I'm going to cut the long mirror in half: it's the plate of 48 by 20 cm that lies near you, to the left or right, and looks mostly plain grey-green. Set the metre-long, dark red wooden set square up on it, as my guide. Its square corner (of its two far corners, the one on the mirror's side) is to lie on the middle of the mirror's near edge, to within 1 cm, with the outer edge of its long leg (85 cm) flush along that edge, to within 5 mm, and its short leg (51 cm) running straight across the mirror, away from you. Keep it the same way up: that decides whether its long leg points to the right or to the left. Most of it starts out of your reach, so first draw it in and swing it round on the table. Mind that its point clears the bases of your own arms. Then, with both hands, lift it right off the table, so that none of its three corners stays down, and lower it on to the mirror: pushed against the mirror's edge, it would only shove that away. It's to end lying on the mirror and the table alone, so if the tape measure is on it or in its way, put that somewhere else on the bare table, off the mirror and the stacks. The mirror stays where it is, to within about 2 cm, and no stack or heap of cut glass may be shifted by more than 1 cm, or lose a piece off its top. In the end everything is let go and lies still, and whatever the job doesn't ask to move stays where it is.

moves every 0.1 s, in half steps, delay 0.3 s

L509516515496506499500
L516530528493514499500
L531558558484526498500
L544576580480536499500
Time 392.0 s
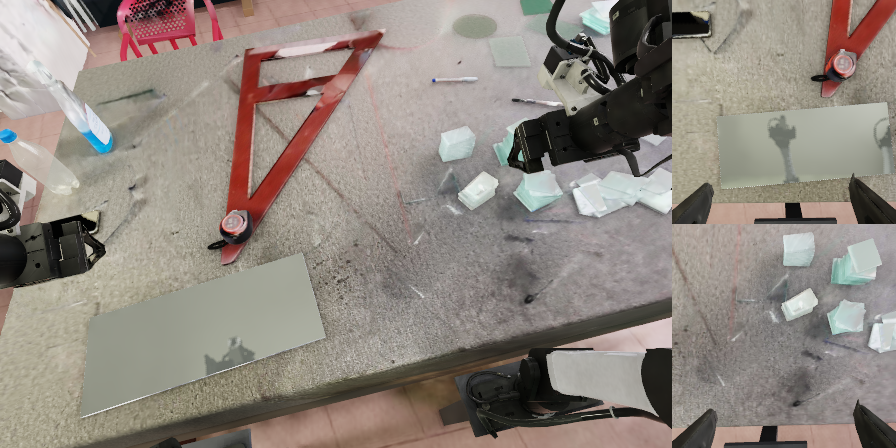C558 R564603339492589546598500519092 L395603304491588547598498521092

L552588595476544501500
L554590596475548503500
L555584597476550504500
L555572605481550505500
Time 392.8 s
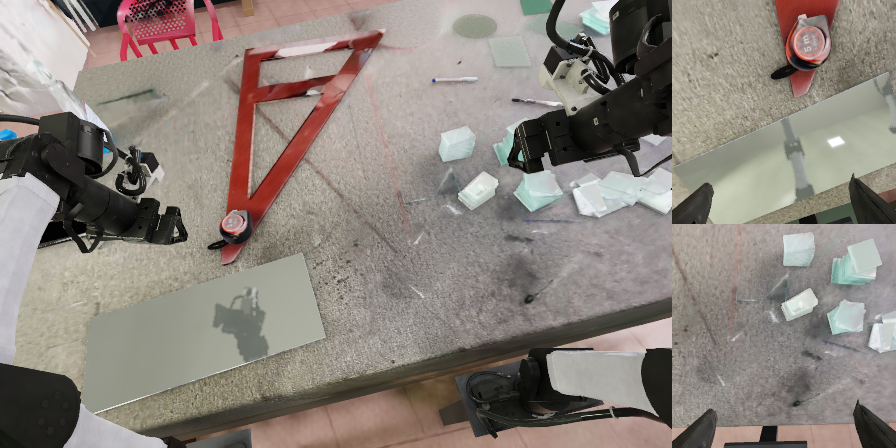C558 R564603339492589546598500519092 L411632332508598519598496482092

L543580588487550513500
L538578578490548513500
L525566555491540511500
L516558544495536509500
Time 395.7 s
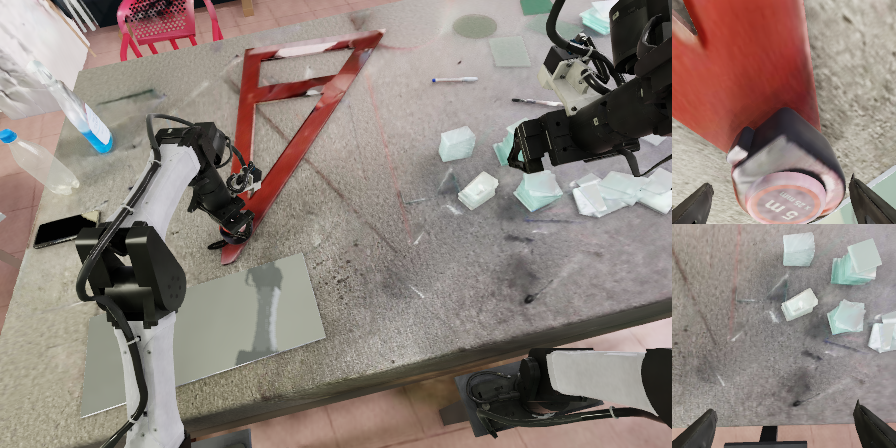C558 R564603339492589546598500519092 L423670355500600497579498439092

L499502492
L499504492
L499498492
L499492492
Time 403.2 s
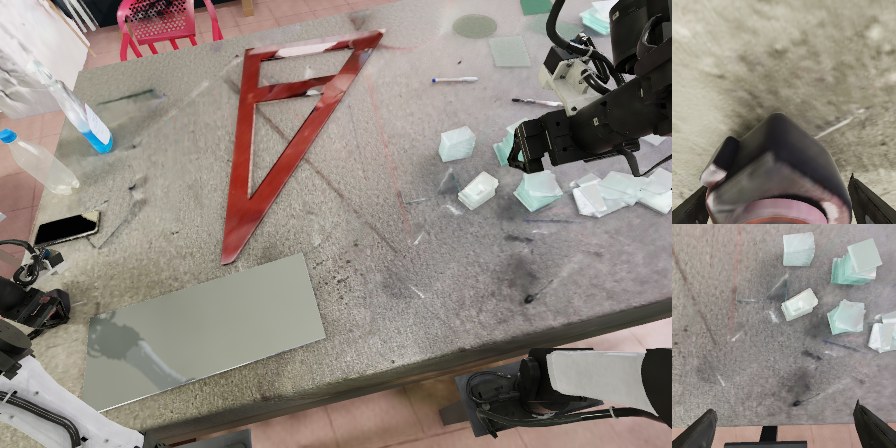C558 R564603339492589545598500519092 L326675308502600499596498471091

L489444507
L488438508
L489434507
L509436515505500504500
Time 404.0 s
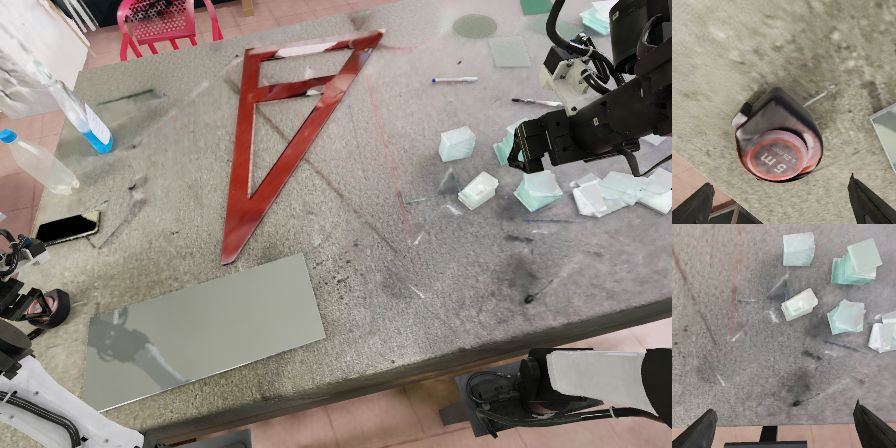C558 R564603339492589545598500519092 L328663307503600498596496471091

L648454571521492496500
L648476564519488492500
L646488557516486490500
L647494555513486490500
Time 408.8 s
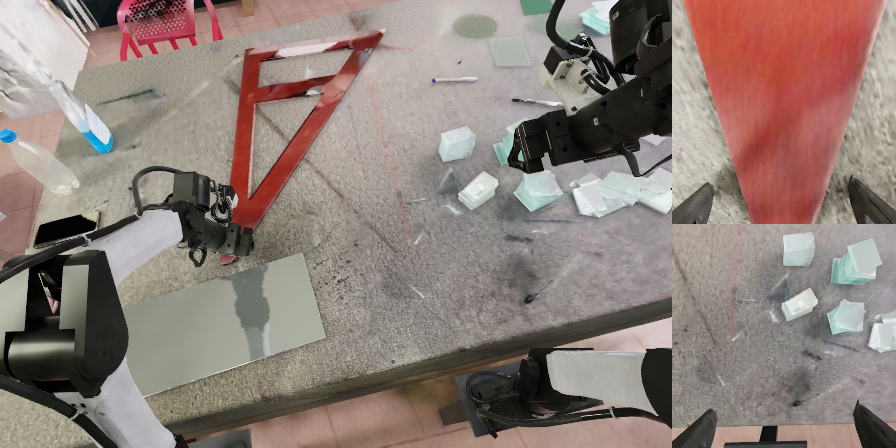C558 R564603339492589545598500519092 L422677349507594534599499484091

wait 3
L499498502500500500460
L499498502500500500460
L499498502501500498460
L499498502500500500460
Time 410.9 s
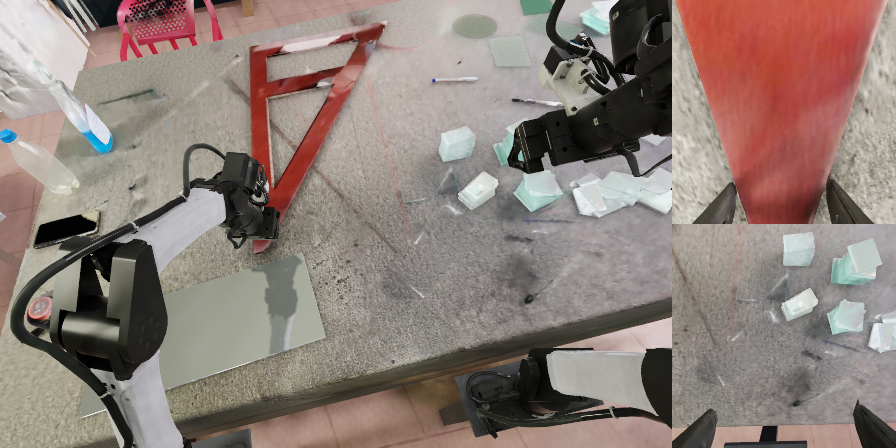C558 R564603339492589545598500519092 L445675356503595530600499493059

L622464517513472503490
L622462504513472503490
L612462481515472504490
L601466465515472504490
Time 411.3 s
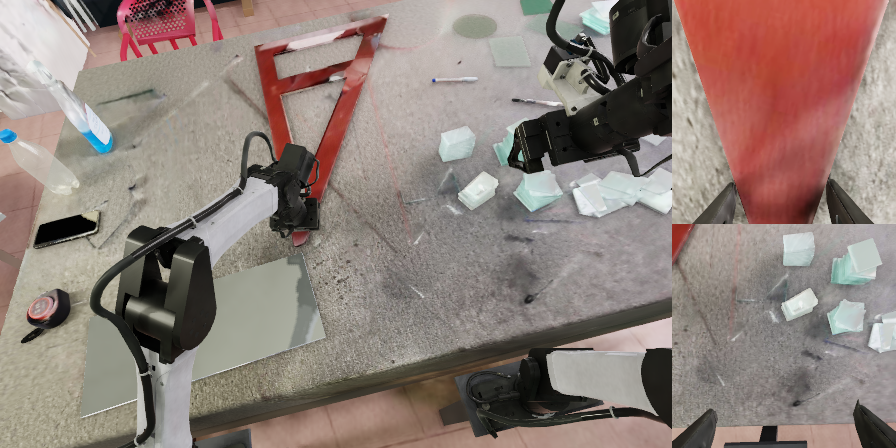C558 R564603339492589545598500519092 L467675358500596529600499502059

L587464444515474504490
L578462434516474505490
L560470428516476505490
L544476425513480506490
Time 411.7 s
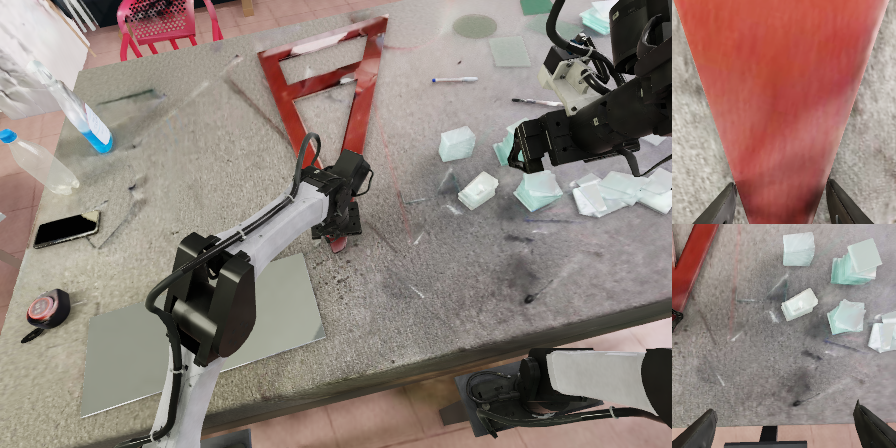C558 R564603339492589545598500519092 L485675352498596529599499510059

L524474435513482506490
L514478440512484504490
L505484455510486503490
L498488468509488505490
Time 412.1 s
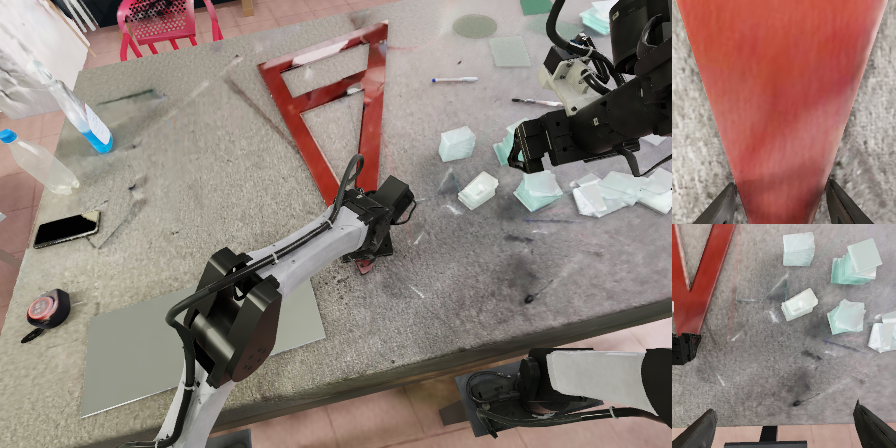C558 R564603339492589545598500519092 L498676338494595531599500517059

L492496481508490503490
L491502485506490502490
L490502487503490502490
L490502487503490502490
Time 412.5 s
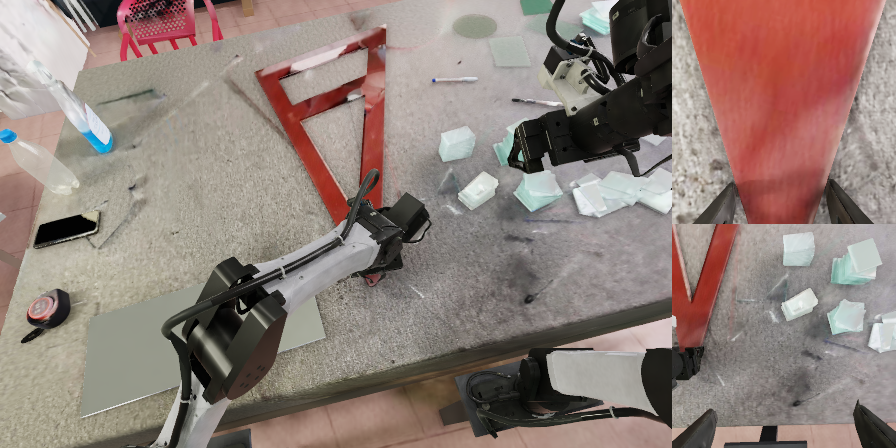C558 R564603339492589545598500519092 L500676333493594534598500519059

L490500487502490501490
L490502487502490501490
L490502487500490503490
L490502487500490503490
L492500488502492501490
L492500491502492501490
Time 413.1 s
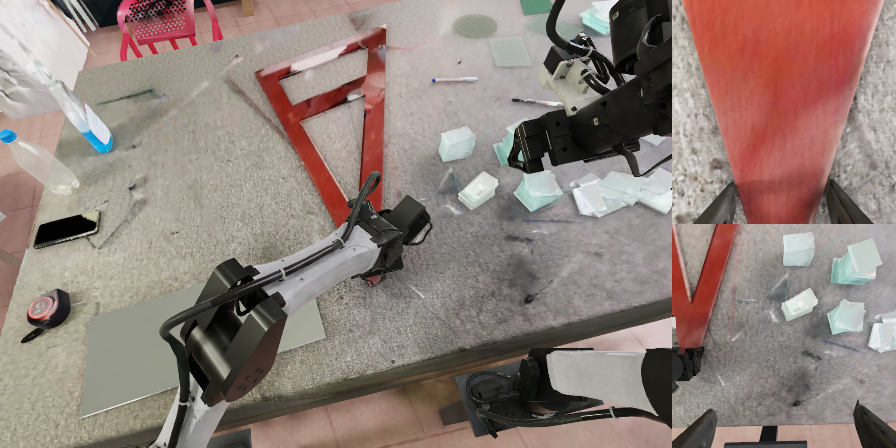C558 R564603339492589545598500519092 L500676333493593535598500519059

L492500494500492500490
L493500499
L493500499
L494500501
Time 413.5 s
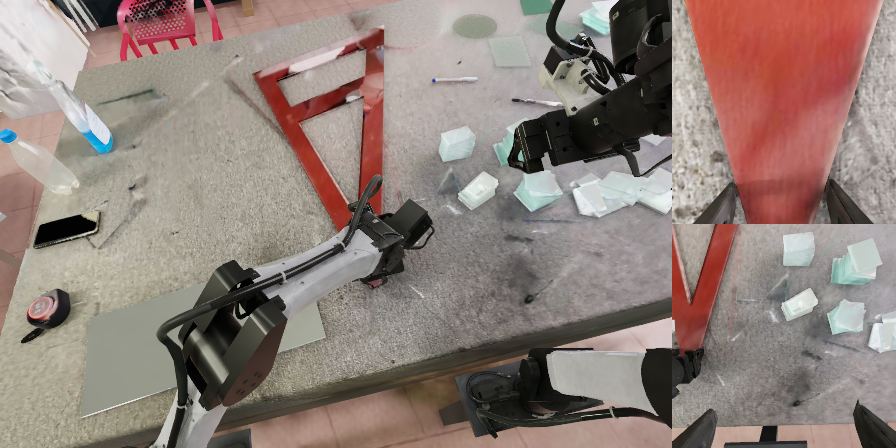C558 R564603339492589545598500519092 L500676332492593536598500520059

L494500501
hold
hold
hold
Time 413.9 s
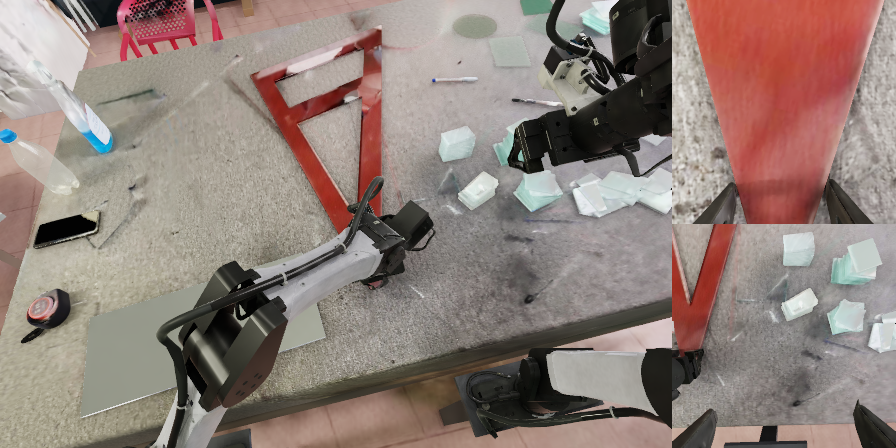C558 R564603339492589545598500519092 L500676332492593536598500522059

L497500500499500502534
L499500502500500500534
L500500503500502500526
L511502506500512500500
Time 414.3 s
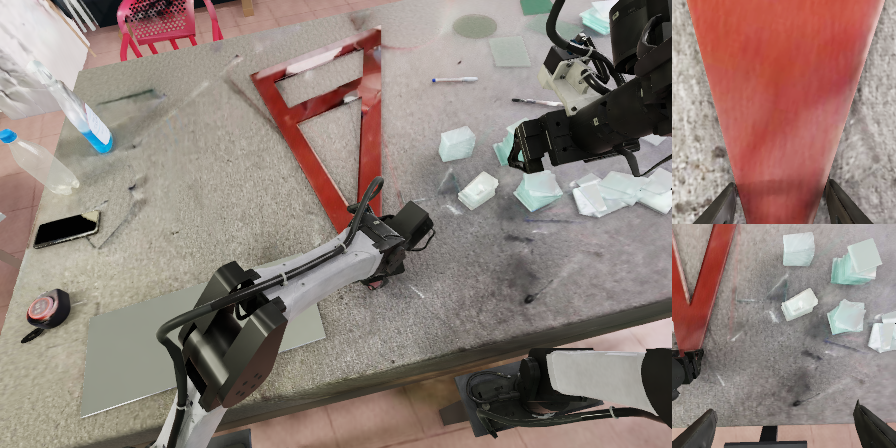C558 R564603339492589545598500519092 L500676331491593536597500524064

L511502506499516502500
L511502506499516502500
L509502507499516502500
L509492507499514502500
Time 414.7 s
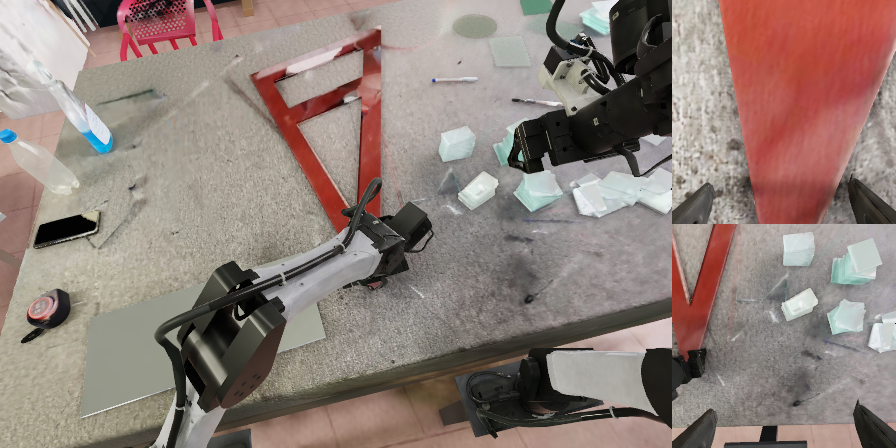C558 R564603339492589545598500519092 L498676330489593535596500529090

L508484506499510502500
L509474507500506500500
L513466510
L514458514
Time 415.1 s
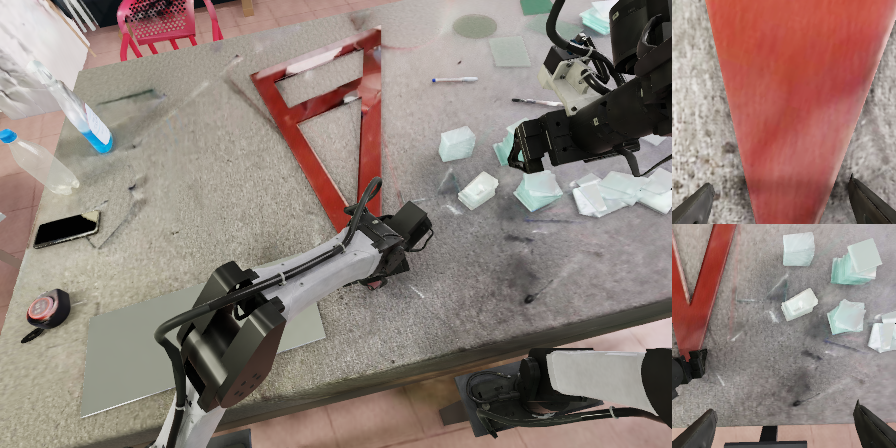C558 R564603339492589545598500519092 L499676331490593535597501525090

L513454513
L492444517501514496500
L474432520499526494500
R488512516 L432420525497544495500
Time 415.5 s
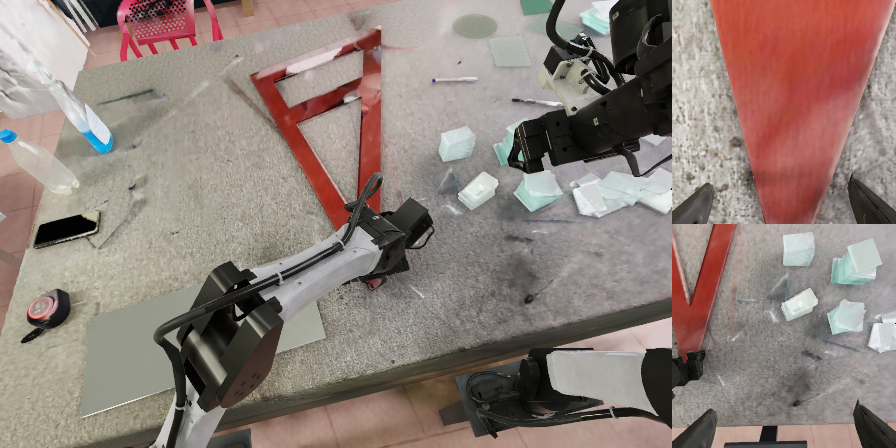C558 R564603339492589545598500519092 L499673330489594533597503524090

R475526531502504501500 L398408526495558493500
R450552560502506501500 L382412527493568492500
R434574578499510502500 L379424524491576495500
R425586588497514500500 L382442517490580497500
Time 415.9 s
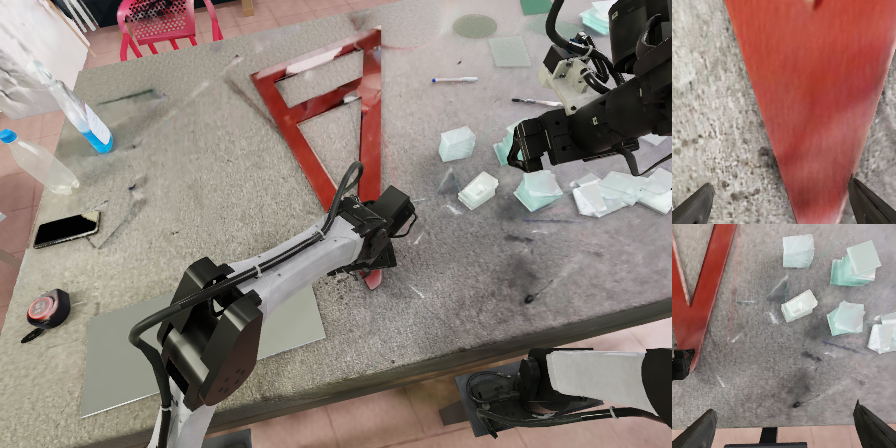C558 R563603340492588547598499519092 L490670332492595530599504513090

R425588591497518500500 L385452513490584500500
R426586594499520502500 L384456511490586500500
R426584594500520500500 L384456515493586499500
R424584593498520499500 L386452522497586498500
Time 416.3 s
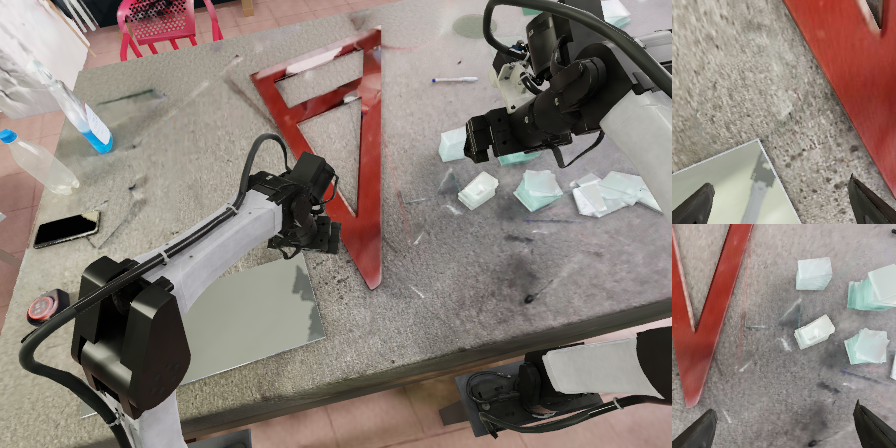C558 R549615357491586550598500517092 L463661338502598521598502481090

R423580594501518498500 L389446534502586497500
R421568606507518501500 L388450542504588498500
R422556609512518502500 L384470541502588501500
R420556608512518502500 L381488538499588504500
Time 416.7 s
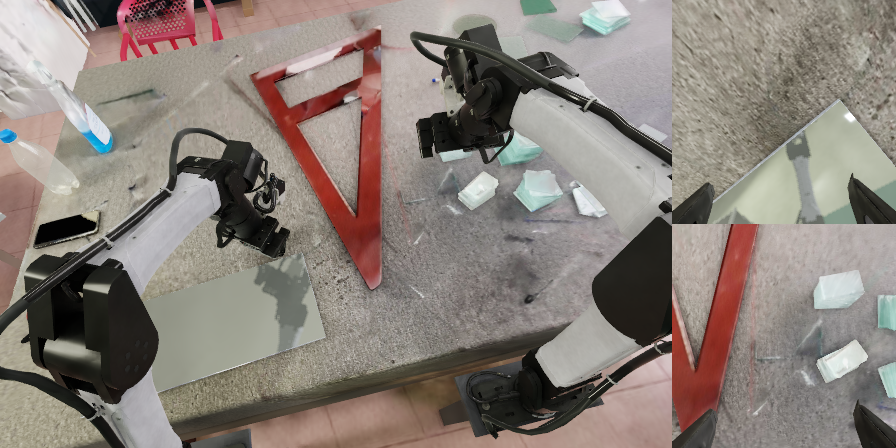C558 R535631373495587549599499511092 L440658339507599508586498449090

R418560606510516500500 L378492538501586506500
R418568606510516500500 L377492540503586505500
R420572605510516500500 L372496539504584508500
R428572594510514500500 L379504537505580509500
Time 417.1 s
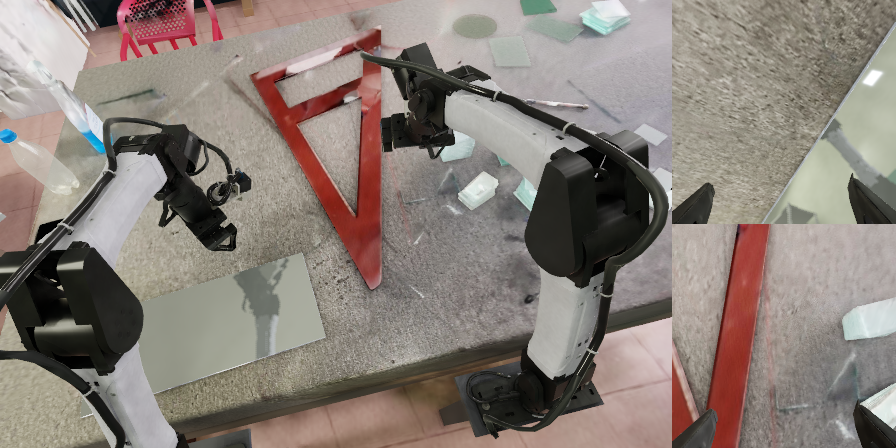C558 R523642388498585552600499504092 L420656342508600501565496425090

R438572581510514500500 L387514533504574511500
R457566558508512499500 L413522526504564511500
R468560541508510499500 L434526519504556511500
R480542525507508501500 L462520513504542508500
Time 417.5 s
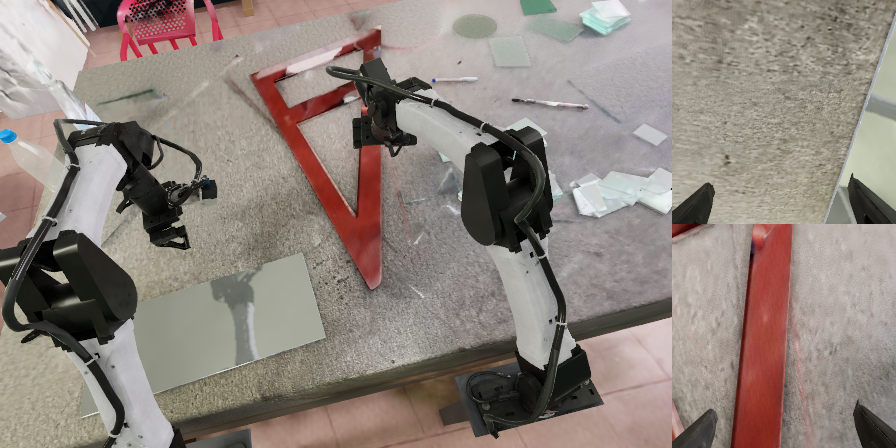C558 R509658407502583555600499498092 L396658347505600497532495405090

R485524519507506501500 L479514514505532507500
R489506511507504501500 L493508509502520504500
R490500510506502499500 L498508503499512502500
R489500507 L500506500497506500500
